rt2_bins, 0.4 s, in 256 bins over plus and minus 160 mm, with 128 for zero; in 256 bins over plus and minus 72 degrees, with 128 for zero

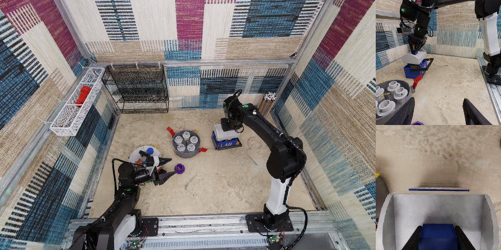R 451 -168 154, 39 5 -92, 15 -99 1, 40. L 206 137 195, 31 -95 0, -95 -31 0, 64. Camera -113 60 882, 63 -1 -78, -3 -100 -1

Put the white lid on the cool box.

0 129 128 127 127 129 128 185 128 128 128 128 128 128 79
